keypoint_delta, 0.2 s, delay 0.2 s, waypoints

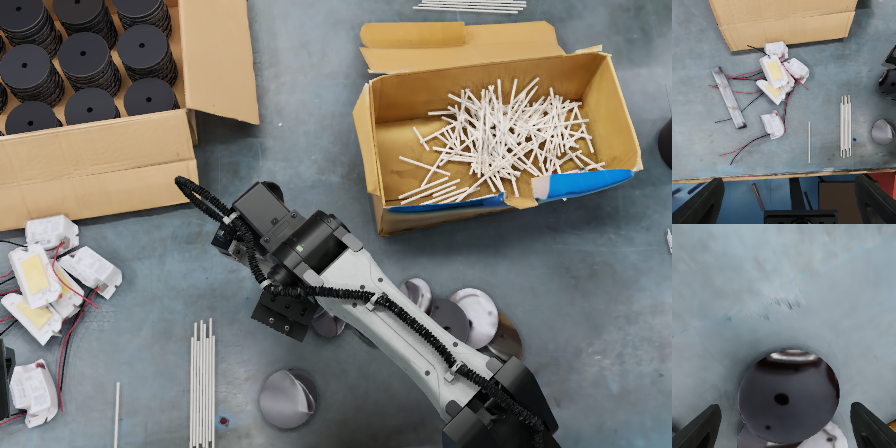R -46 1031 283, -9 99 14, 43 -9 90, 91. L -347 760 135, -1 90 44, 100 -2 5, 94. Camera 1071, 0 94 33, 100 0 0

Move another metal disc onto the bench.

R506509504495499495501500502 L500500500
